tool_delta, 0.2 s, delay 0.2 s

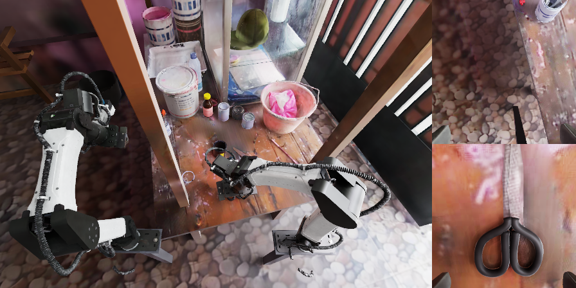R 66 786 301, -3 99 14, 98 1 19, 93. L -364 590 415, -4 90 44, 100 5 -2, 92. Camera 826, -1 83 56, 100 1 0

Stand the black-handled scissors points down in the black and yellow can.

R500500500500500500501 L495504493498503497502
